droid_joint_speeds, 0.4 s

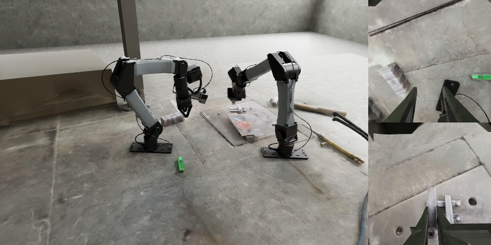R joints 30 106 69 -19 14 22, 416 -119 64, 59 6 -81, 6 -100 -2, 17. L joints -54 64 57 -75 1 26, 110 153 136, 7 -13 -99, -98 -18 -5, 49. Camera -862 96 675, 85 6 -52, 7 -100 0

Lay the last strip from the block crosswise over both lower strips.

[0.00, 0.04, -0.06, 0.09, 0.01, 0.02, 1.00, -0.79, 0.02, -0.03, 0.00, 0.02, 0.23, 0.47]
